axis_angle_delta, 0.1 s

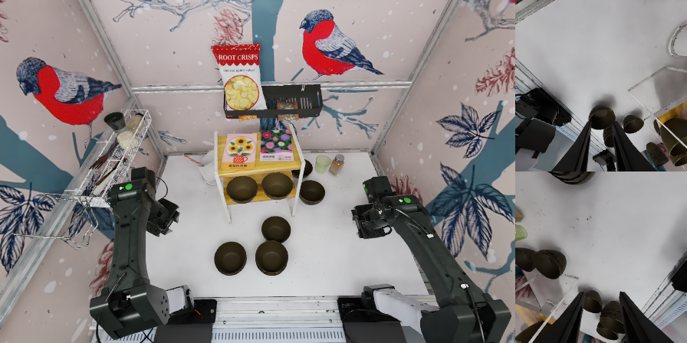R 224 -282 184, 26 3 -96, -96 -12 -27, 44. L 215 342 229, 16 -7 -98, 87 -45 18, 29. Camera -119 51 897, 64 1 -77, -1 -100 -2

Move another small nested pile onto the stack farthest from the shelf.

right position: -3.9 7.7 -0.8; rotation: 0.00 0.06 1.00 19.5; gripper: 4.4
left position: -0.2 0.3 0.2; rotation: -0.13 0.65 0.75 2.0; gripper: 2.9
